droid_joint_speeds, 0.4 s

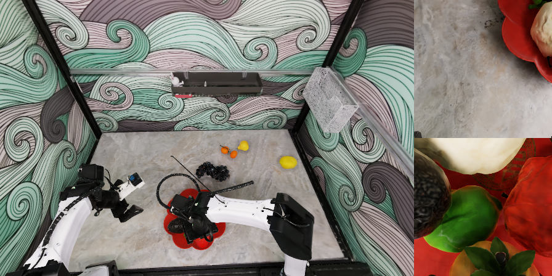R joints 65 106 76 -57 -1 44, 146 9 72, 2 4 -100, 36 -93 -3, 69. L joints 9 67 48 -53 34 59, 247 247 152, 35 -50 -79, -83 -55 -1, 93. Camera -124 9 886, 68 -4 -73, -4 -100 2

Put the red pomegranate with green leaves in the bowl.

[-0.01, -0.09, 0.19, -0.29, 0.00, 0.01, 0.23, 0.00, 0.00, 0.00, 0.00, 0.00, 0.00, 0.00]
